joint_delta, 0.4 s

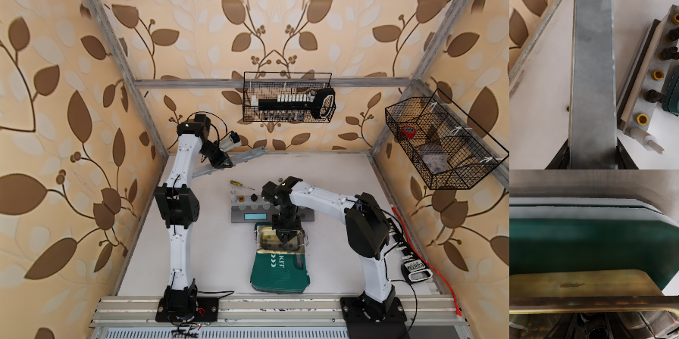R joints 46 118 94 -76 -11 49, 221 -30 83, -25 2 -97, -6 -100 0, 26. L joints -4 132 144 -85 30 56, 482 186 223, 22 -52 -82, -91 -42 3, 38. Camera -144 71 879, 67 1 -75, 0 -100 -1

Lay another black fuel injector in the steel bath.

R508500480515503504474 L500500500500500500462
